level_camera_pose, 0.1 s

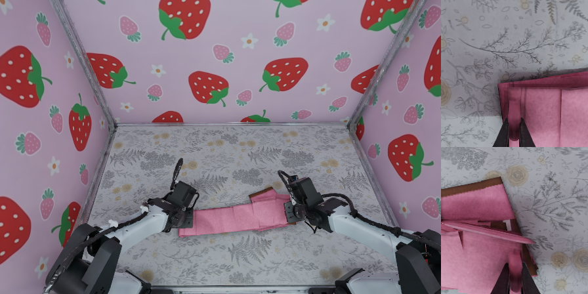R 252 843 406, -8 87 49, 98 -1 18, 12. L -139 867 378, 0 94 35, 100 0 -1, 11. Camera 909, 0 77 63, 100 0 0
R563711352492587549598499518012 L465717345500594535600500499011

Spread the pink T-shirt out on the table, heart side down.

R565706354495587548598494521000 L464706354500588548600500499000
